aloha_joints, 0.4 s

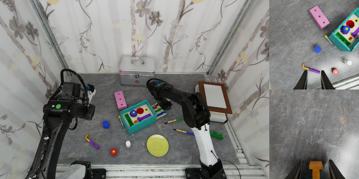R joints 29 133 103 -59 30 92, 424 -167 25, 22 -44 -87, -89 -45 0, 49. L joints -4 62 74 -71 10 12, 243 267 263, 49 -17 -85, -33 -94 0, 25. Camera -127 59 881, 63 -1 -78, -1 -100 0
[-0.067, 1.086, 1.291, -1.235, 0.169, 0.208, 0.26, 0.498, 2.318, 1.805, -1.036, 0.526, 1.598, 0.51]

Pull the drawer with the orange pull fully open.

[-0.067, 1.086, 1.291, -1.235, 0.169, 0.208, 0.26, 0.498, 2.308, 1.789, -1.025, 0.527, 1.588, 0.08]
